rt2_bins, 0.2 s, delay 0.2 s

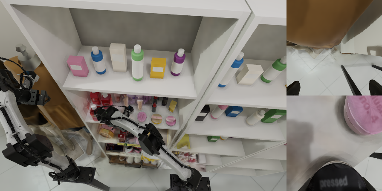R 307 68 385, 36 -34 -87, -57 -82 8, 61. L 278 477 662, 47 -2 -88, -1 -100 2, 94. Camera -110 -46 1315, 57 2 -82, 7 -100 2

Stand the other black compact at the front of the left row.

0 125 128 130 132 140 152 97 128 128 128 128 128 128 0
